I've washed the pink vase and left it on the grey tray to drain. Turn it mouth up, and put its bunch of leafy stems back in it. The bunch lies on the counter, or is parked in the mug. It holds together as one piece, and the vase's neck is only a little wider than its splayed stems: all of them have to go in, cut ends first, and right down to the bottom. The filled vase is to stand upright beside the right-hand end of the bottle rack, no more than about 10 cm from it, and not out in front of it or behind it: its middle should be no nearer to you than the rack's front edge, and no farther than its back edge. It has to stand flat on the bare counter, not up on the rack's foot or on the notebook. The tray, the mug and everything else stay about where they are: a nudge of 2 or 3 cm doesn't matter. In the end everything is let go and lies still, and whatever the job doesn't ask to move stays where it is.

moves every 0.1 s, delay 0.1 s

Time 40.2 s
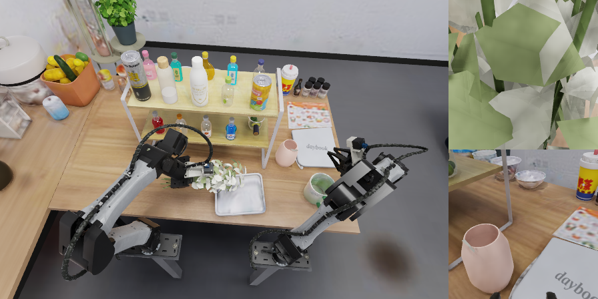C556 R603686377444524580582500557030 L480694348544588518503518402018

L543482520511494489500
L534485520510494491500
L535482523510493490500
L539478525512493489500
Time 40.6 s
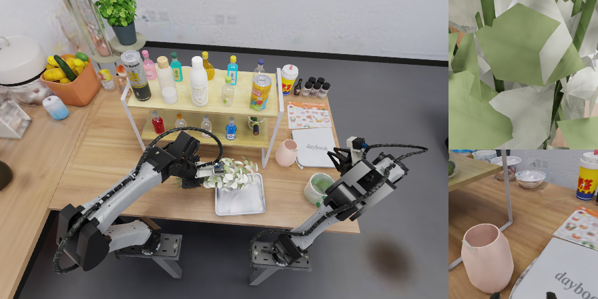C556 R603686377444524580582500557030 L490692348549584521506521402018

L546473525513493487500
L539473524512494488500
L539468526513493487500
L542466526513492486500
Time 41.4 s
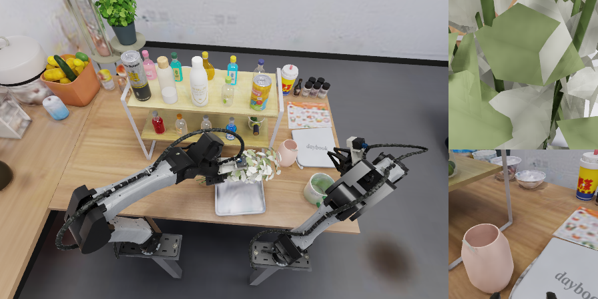C556 R603686377444524580582500557030 L510686352558575530513529405018

L550458523514493483500
L541462522512493485500
L540461523513492484500
L541459523513491483500
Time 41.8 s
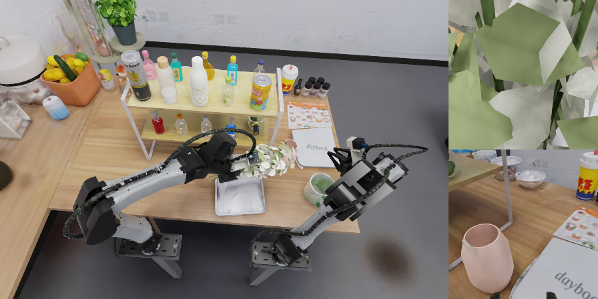C556 R603686377444524580582500557030 L521681354563569535517533407018

L548456523514491481500
L540460521512493483500
L539458522512491482500
L541454522513490481500
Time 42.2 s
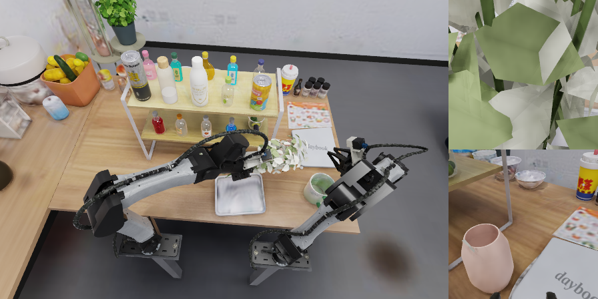C556 R603686377444524580582500557030 L531677356567562541522536409018

L548450522514489479500
L539456520512491481500
L536455521512490480500
L538453521512489479500
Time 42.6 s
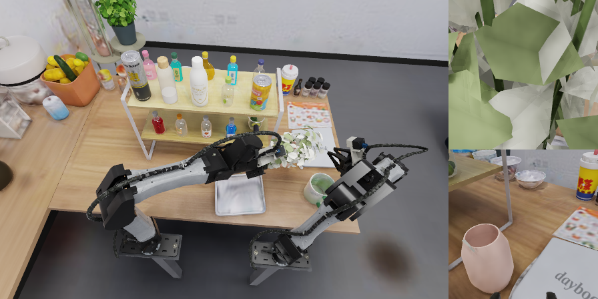C556 R603686377444524580582500557030 L542672358570554547528540413018

L545448521513489477500
L537453517512491480500
L535453519512489479500
L535451521513486478500
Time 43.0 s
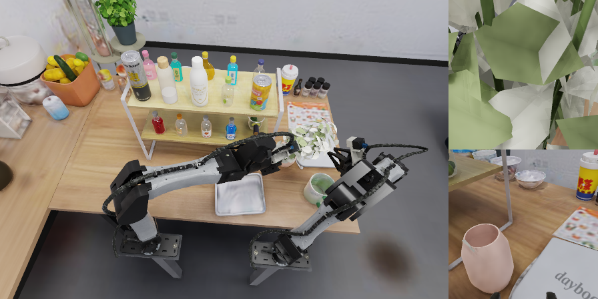C556 R603686377444524580582500557030 L553667361572544554536543417018

L538450521513485476500
L539451522514483474500
L537451525514480473500
L536448528514477470500
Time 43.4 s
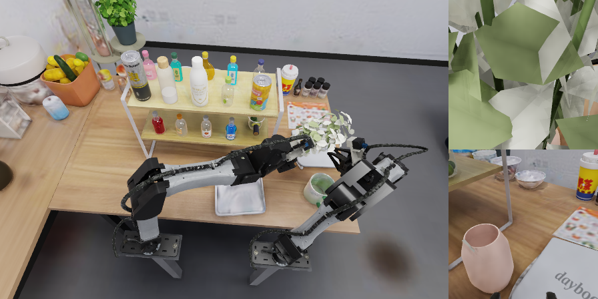C556 R603686377444524580582500557030 L565661364571531563548545425018

L535447528515476469500
L528450527514475469500
L522454527513474469500
L508466527511472472500
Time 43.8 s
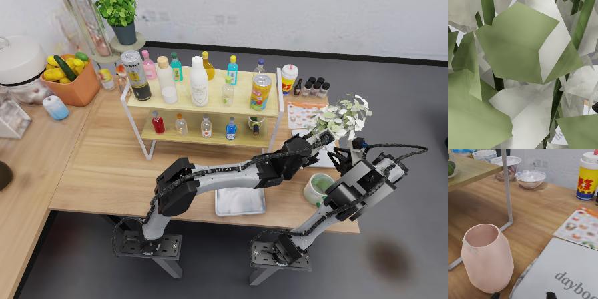C556 R603686377444524580582500557030 L579655371563511577567543439018

L496477527509471474500
L486488526507470477500
L483494525506469477500
L481497524506469477500
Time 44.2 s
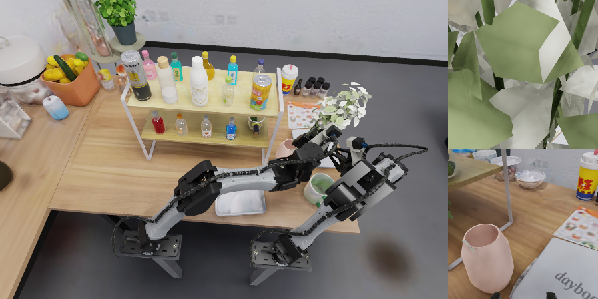C556 R603686377444524580582500557030 L583655379544496590585535460018

L481501523505470478500
L479504521504470479500
L479504519503472480500
L480502514503477483500
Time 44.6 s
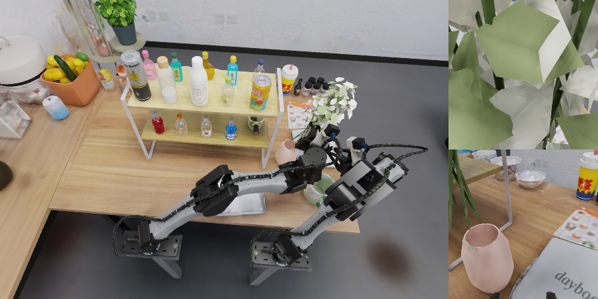C556 R603686377444524580582500557030 L582658386518487597596523485018

L481504511502484487500
L482505510501489491500
L484505511500492492500
L487505512501493493500
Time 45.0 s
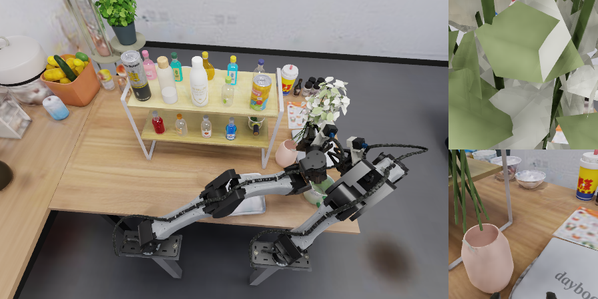C556 R603686377444524580582500557030 L580660388505485599599516497018

L489508512501494494500
L491510511501495494500
L492512510500495495500
L492509509500495495500
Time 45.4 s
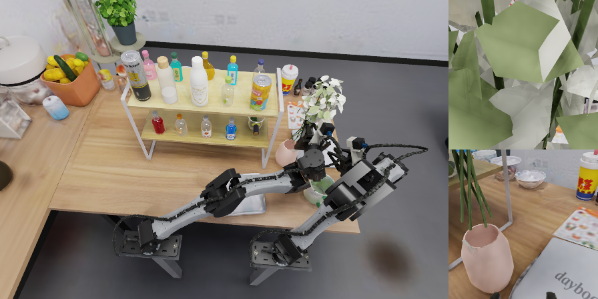C556 R603686377444524580582500557030 L579661391503484599599515500018

L492506507501496494500
L491504506501496495500
L492503505501496495500
L492503505500496495500
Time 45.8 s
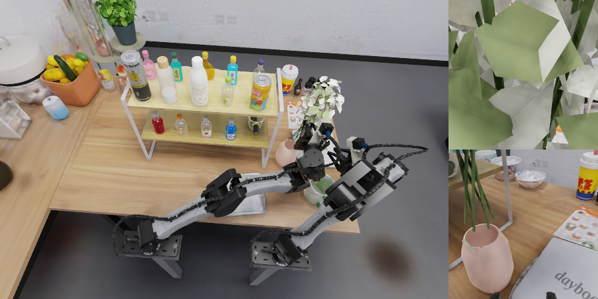C556 R603686377444524580582500557030 L579662391502484599599514501018

L492504505500496495500
L492504505500496495500
L493503504501497496500
L495502503501498496500
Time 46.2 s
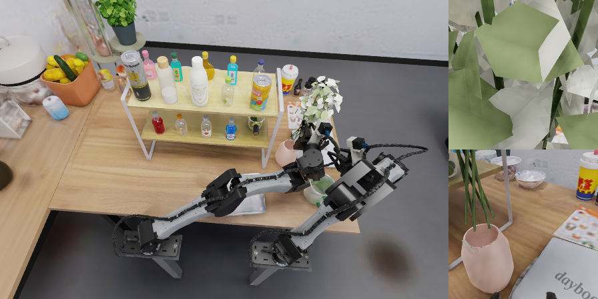C556 R603686377444524580582500557030 L578663392500484599599513502018

L497499501
L499498499
L500498499
L501499499
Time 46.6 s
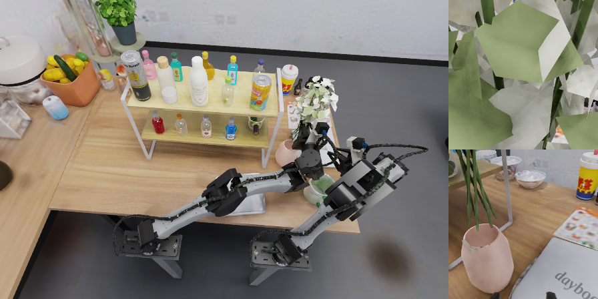C556 R603686377444524580582500557030 L577663393497484599599509504018

hold
L502500499
hold
hold
L502501499
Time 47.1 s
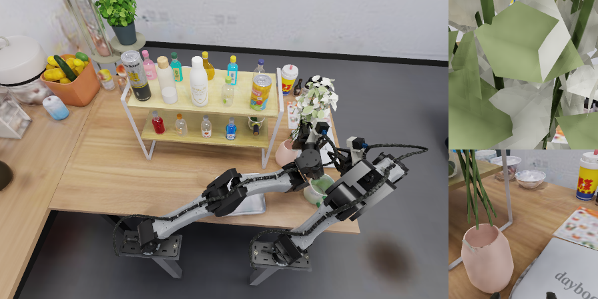C556 R603686377444524580582500557030 L577663393497483599600509504018

L502502499
L502502499
L498505500498501500500
L495507500497501498500
L494507500497501498500
L491496500498500495500
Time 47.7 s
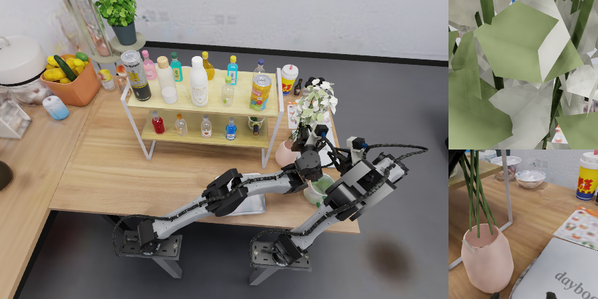C556 R603686377444524580582500557030 L577668393498485599599512503018

L489489500498499493500
L489490500498499493500
L490493500498499495500
L491495500499499496500
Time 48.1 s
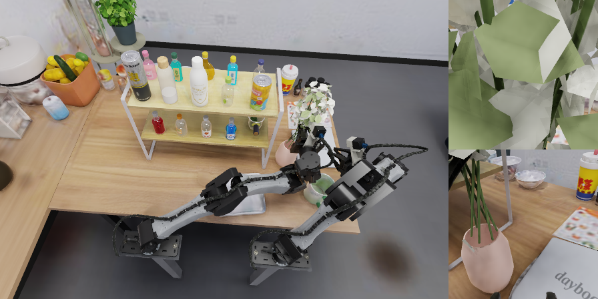C556 R603686377444524580582500557030 L577669393499487599600509502018

L492495500499499497500
L492495500499498497500
L493495500499498498500
L493495500
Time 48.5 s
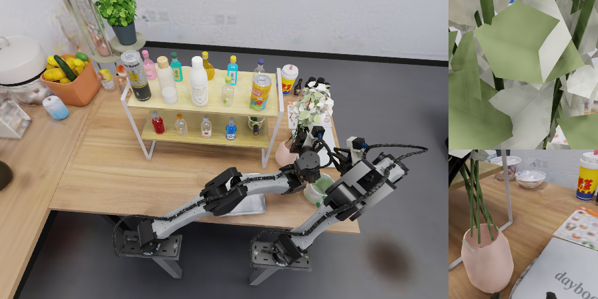C556 R603686377444524580582500557030 L576669393499487599600508502018

L493495500
L493494500
L493495500
L494495500
L496495500
L498491500
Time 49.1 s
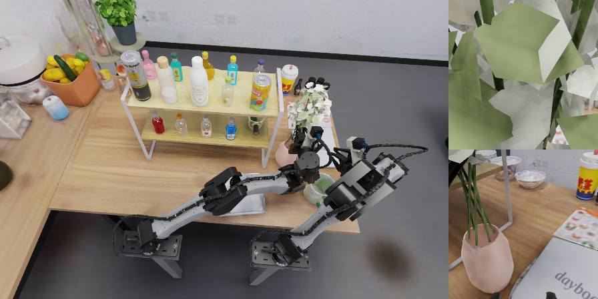C556 R603686377444524580582500557030 L575671393497489599600509504018

L498488500501501496500
L499488500502501496500
L499490500501501497500
L500494500
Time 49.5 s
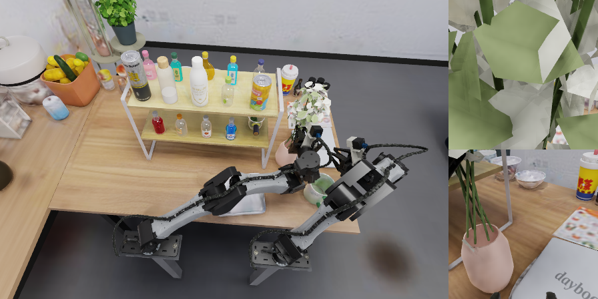C556 R603686377444524580582500557030 L574669393497489599600507504018

L501496501
hold
hold
hold
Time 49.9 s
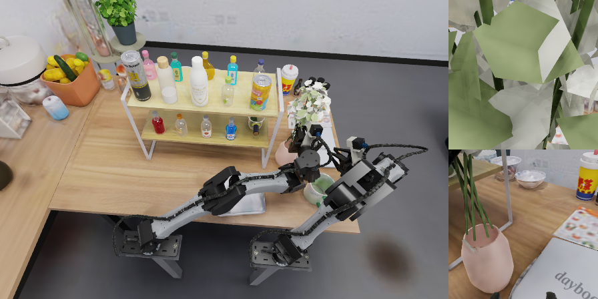C556 R603686377444524580582500557030 L574668393496488599600506504018

hold
hold
hold
hold
hold
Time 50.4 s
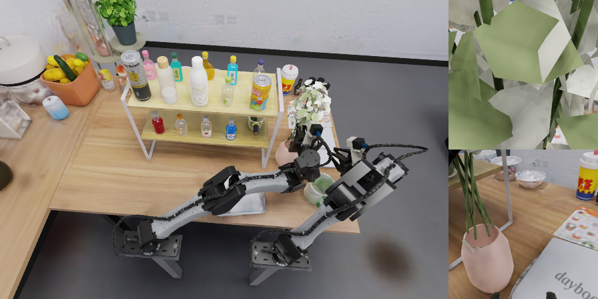C556 R603686377444524580582500557030 L574667393497488599600506504018

L500503500
L500503500
L500503500
L500505499
L500508499
L500511499
L500514499
L500523499
L500533500
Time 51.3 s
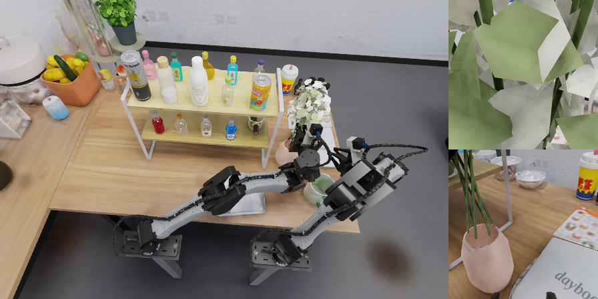C556 R603686377444524580582500557030 L574667393497488599600505504018

L499543500
L500551501
L500559501497500503500
L501563502496500504500
